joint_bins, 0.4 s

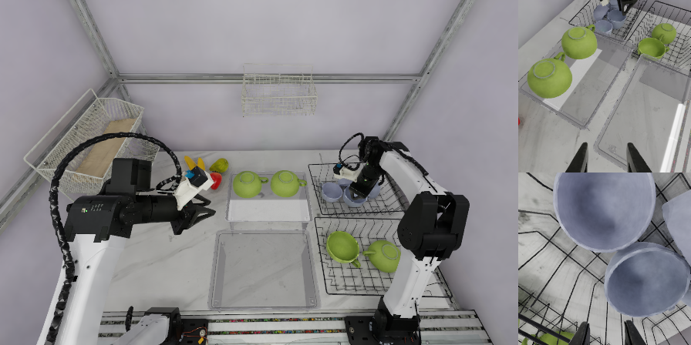R joints -2 117 104 -74 1 -49, 408 -318 112, 6 -2 -100, 74 -68 5, 29. L joints -1 65 83 -74 44 45, 231 179 321, 37 -71 -60, -88 -47 1, 28. Camera -55 59 796, 64 -1 -76, -1 -100 1

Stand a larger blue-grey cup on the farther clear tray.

131 127 104 156 130 145 78 128 128 128 128 128 128 81
